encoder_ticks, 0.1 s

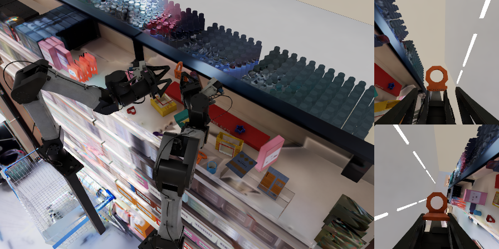R joints 25 106 63 57 -33 90, 432 4 330, 51 84 20, 21 10 -97, 43. L joints -37 90 47 51 -19 -79, 407 63 332, 94 -30 15, -18 -8 98, 69. Camera -190 -532 1023, 50 42 -75, 64 -77 0
2334,3253,2760,2697,1672,3078,43,1625,3067,2584,2634,1830,1147,69

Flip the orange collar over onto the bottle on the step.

2334,3253,2760,2697,1672,3077,0,1627,3073,2593,2631,1828,1149,70
